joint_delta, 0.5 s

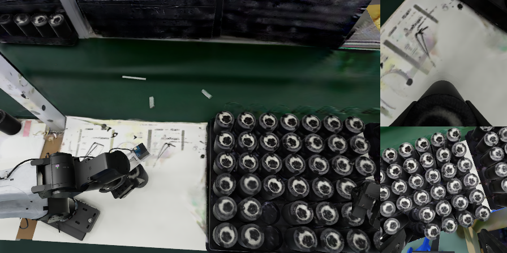R joints -13 75 97 -83 -6 -12, 272 -371 306, 49 0 -87, 1 -100 0, 95. L joints -51 55 35 -41 -8 -17, 167 161 94, 42 -28 -87, -54 -84 1, 60. Camera 70 -52 801, 38 16 -91, 38 -92 0

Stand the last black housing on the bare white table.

L495514444556494498465
